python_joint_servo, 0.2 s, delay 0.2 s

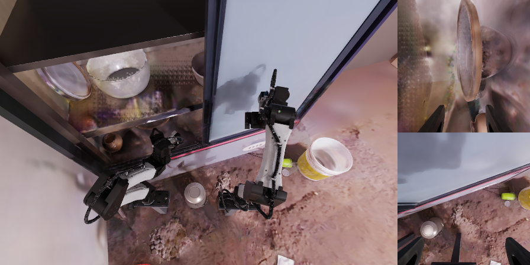R joints -13 76 99 -84 -6 -11, 272 -275 760, 49 -2 -87, -1 -100 1, 94. L joints -29 64 13 34 -52 76, 303 211 594, 90 40 -19, -17 -8 -98, 46. Camera -173 -33 1393, 52 2 -85, 3 -100 0
right.servo_j([-0.221, 1.325, 1.725, -1.464, -0.098, -0.197])
right.gripper.move(0.094)
left.servo_j([-0.508, 1.113, 0.223, 0.586, -0.909, 1.319])
left.gripper.move(0.046)

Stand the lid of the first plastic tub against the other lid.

left.servo_j([-0.456, 1.201, 0.168, 0.754, -0.826, 1.386])
left.gripper.move(0.047)
